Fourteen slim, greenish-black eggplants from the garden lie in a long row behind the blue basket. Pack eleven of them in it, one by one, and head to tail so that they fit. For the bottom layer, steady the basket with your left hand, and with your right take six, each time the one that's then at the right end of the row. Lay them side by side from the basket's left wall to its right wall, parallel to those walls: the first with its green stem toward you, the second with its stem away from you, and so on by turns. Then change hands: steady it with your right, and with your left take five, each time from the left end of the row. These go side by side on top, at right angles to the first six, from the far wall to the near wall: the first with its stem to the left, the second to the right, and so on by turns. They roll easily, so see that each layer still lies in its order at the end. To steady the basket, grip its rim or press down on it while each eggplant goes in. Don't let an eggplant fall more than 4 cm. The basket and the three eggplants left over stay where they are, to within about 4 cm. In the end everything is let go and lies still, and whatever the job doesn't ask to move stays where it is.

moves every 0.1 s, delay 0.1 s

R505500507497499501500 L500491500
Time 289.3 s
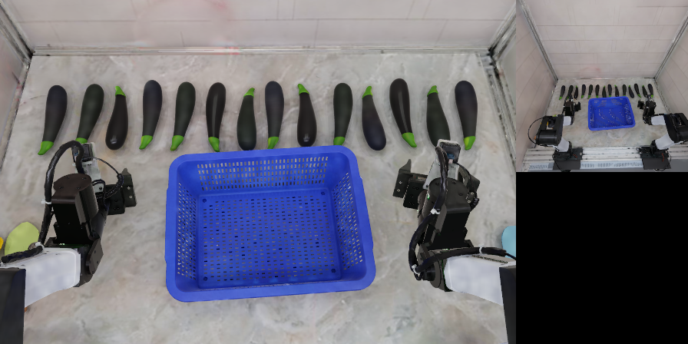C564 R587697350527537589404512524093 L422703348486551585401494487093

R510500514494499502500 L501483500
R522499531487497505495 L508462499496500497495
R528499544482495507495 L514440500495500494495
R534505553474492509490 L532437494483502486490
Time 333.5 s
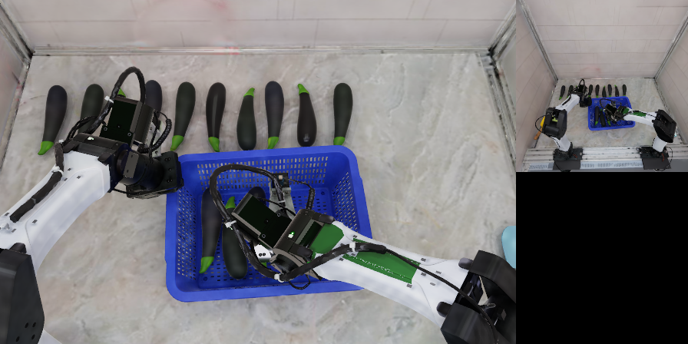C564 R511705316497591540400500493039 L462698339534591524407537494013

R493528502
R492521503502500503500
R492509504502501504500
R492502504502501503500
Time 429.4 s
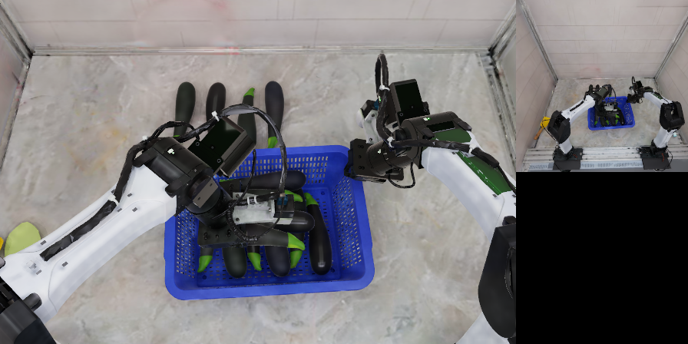C564 R544697346463591519407463495013 L496684308535594494501506600039

L520520514509493493500
L514506519509494492500
L511497519508496493500
L510492516506497494500
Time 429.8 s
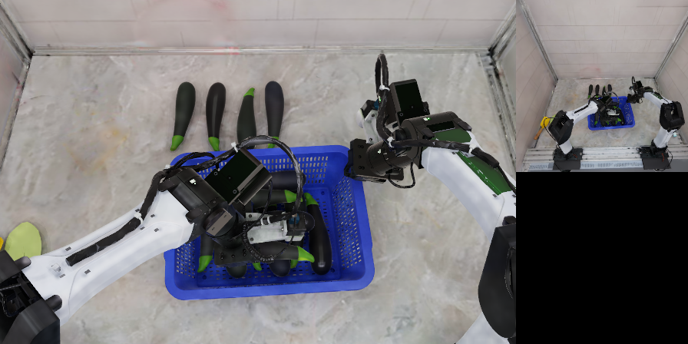C564 R544697346463591519407463495013 L500694306536593498496504600039

L508491513505498495500
L507491512505499495500
L506491511505499496500
L505492510504499496500
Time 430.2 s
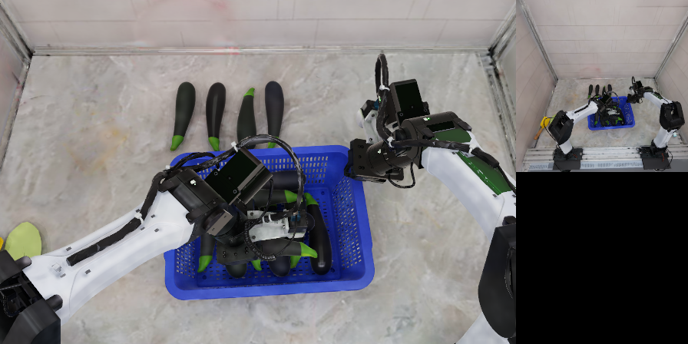C564 R544697346463591519407463495013 L502693308538593501495501600039

L503493507503499497500
L502494506502499498500
L501494504
L501495502
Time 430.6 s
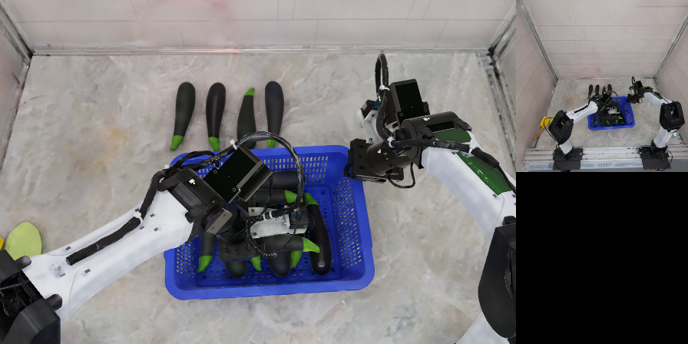C564 R544697346463591519407463495013 L502693309539592502494500600039

L501495501
L501496501
L501496500
L500497500
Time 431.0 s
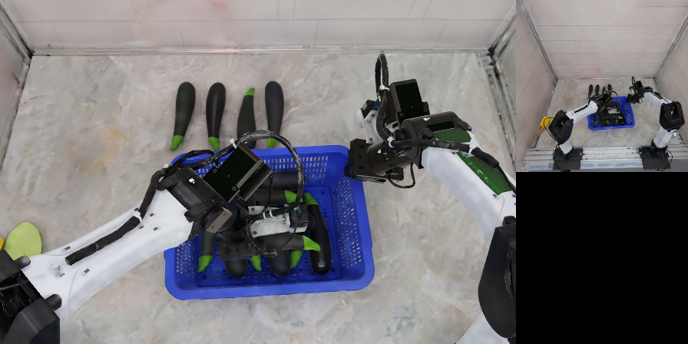C564 R544697346463591519407463495013 L503692310540592503494499600039

L499498500
hold
hold
hold
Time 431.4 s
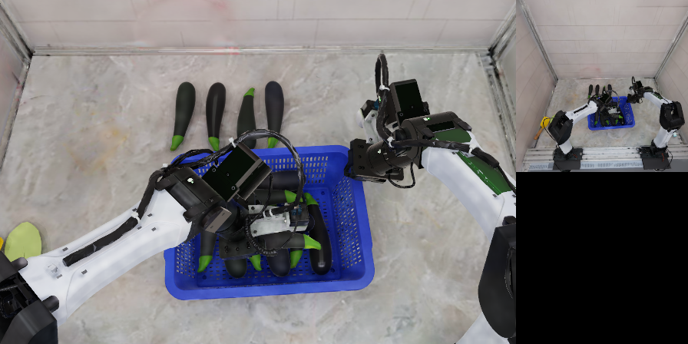C564 R544697346463591519407463495013 L503691310540591504494499600039

hold
L500509500
L500517500
L500529502
L498541501
L498542501
L500540501
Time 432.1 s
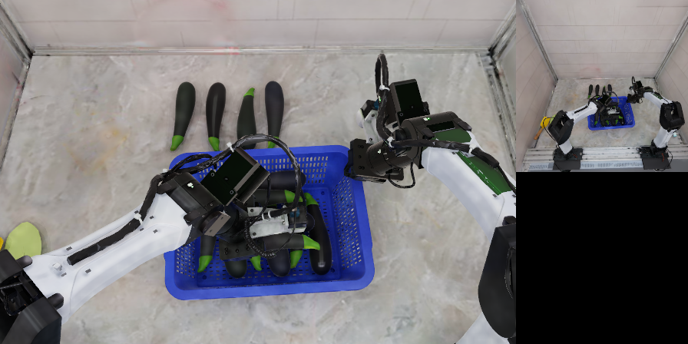C564 R544697346463591519407463495013 L502697311541591505493498600039

L501530501
L500522500
L499518499
L498518497498501502500
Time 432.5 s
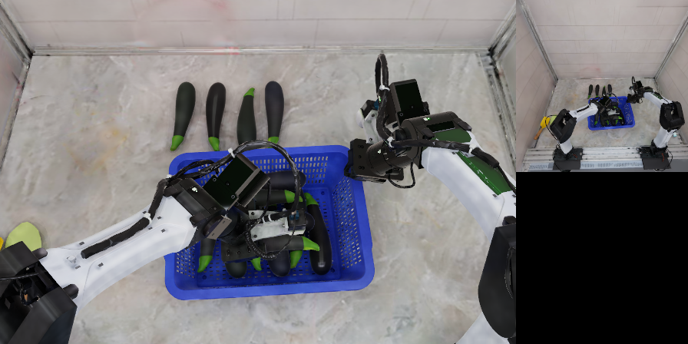C564 R544697346463591519407463495013 L503700312542591506493497600039

L497518496497501503500
L496519495497501503500
L496516495497501503514
L497511496498501502507
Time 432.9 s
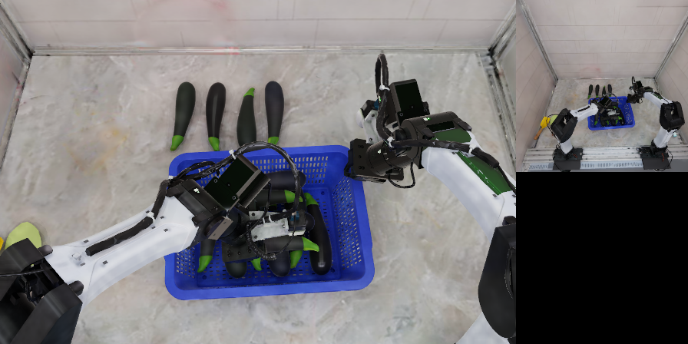C564 R544697346463591519407463495013 L503704311540591504493499600043

L500497498
L501488499
L500480499
L501472499
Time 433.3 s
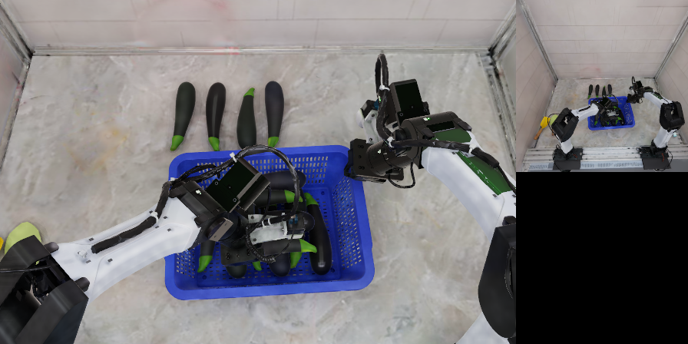C564 R544697346463591519407463495013 L502704311539592503493500600046

L500456504501499499500
L497444507502497499500
L484441528502486498500
L470446546501475499500
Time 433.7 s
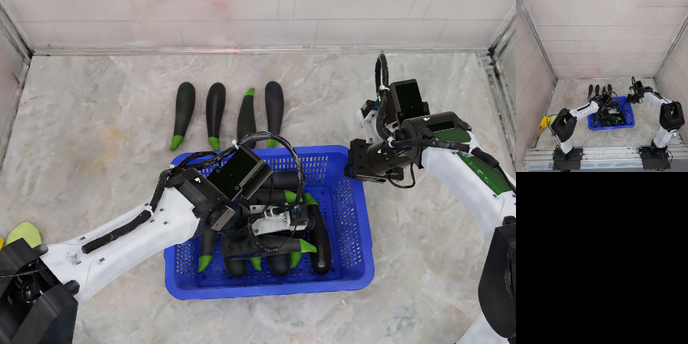C564 R544697346463591519407463495013 L503693314540591505491499600046

L458461561500466500505
L455474566498461501505
L458486566497460501506
L460495568496460501500
